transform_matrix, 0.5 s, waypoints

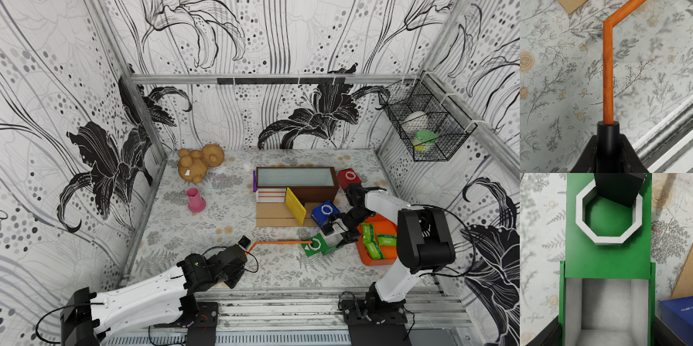R 240 -218 55, -16 41 -90, 93 36 0, 68. L 127 147 85, 40 -29 -87, -64 -77 -4, 17. Camera -146 69 908, 64 -1 -77, -2 -100 0
right matrix: -0.328 0.931 -0.160 0.240 0.838 0.365 0.405 -0.218 0.436 -0.002 -0.900 0.055; gripper: 0.068
left matrix: 0.654 -0.640 0.403 0.127 -0.573 -0.767 -0.289 0.147 0.494 -0.042 -0.869 0.085; gripper: 0.017

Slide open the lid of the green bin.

right matrix: -0.330 0.930 -0.161 0.240 0.837 0.367 0.406 -0.218 0.437 -0.001 -0.900 0.055; gripper: 0.059
left matrix: 0.653 -0.647 0.393 0.121 -0.587 -0.761 -0.277 0.160 0.478 -0.049 -0.877 0.079; gripper: 0.000
